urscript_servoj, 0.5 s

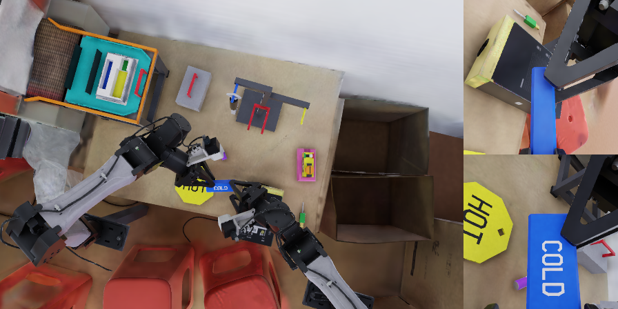R joints 53 95 58 5 -17 -66, 245 10 165, 26 83 -50, 68 22 70, 54. L joints -32 101 74 -37 58 6, 255 78 173, -25 -83 -49, -67 -22 71, 15. Camera 290 26 1010, 6 2 -100, 28 -96 0
servoj([0.9235, 1.6531, 1.0121, 0.0928, -0.2908, -1.1448]) # right
rq_move(106) # right
servoj([-0.5525, 1.7611, 1.2855, -0.6433, 1.0094, 0.1120]) # left
rq_move(212) # left

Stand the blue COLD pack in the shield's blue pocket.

servoj([0.8897, 1.5080, 0.9205, 0.0961, -0.2975, -1.1512]) # right
rq_move(105) # right
rq_move(255) # left
